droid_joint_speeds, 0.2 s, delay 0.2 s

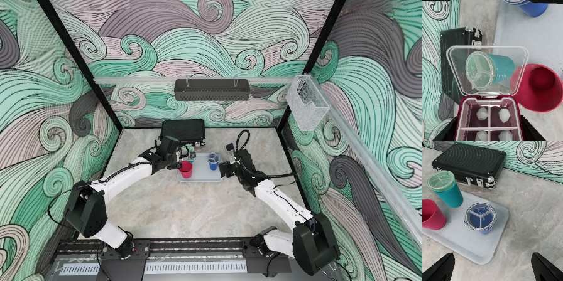R joints 24 71 45 -10 0 0, 342 -148 182, 74 33 -58, 41 -91 0, 88. L joints -32 92 69 -26 -11 58, 387 100 170, 64 -18 -74, -77 -14 -63, 67. Camera -122 -56 898, 64 -2 -77, -1 -100 1

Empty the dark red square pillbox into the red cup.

[0.00, 0.00, 0.00, 0.00, 0.00, 0.00, 0.04, 0.00, 0.00, 0.00, 0.00, 0.00, 0.00, 0.39]
